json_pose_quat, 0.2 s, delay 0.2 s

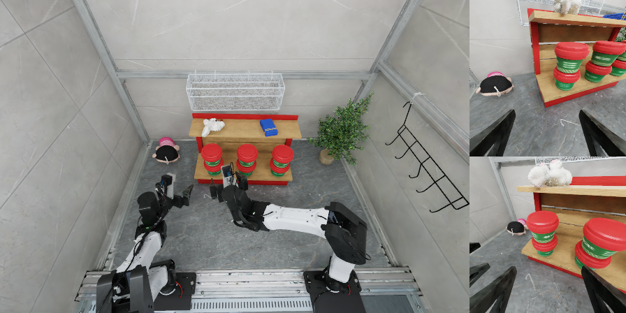R 329 96 217, 92 31 -23, 32 -95 1, 94. L 330 277 174, 91 -37 -18, -37 -93 1, 94. Camera -118 64 879, 64 -1 -77, -1 -100 0
{"right": {"position": [0.329, 0.096, 0.217], "rotation": [0.096, -0.774, -0.128, -0.613], "gripper": 0.094}, "left": {"position": [0.330, 0.277, 0.174], "rotation": [0.127, 0.753, -0.143, 0.630], "gripper": 0.094}}

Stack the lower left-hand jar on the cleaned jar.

{"done": true}
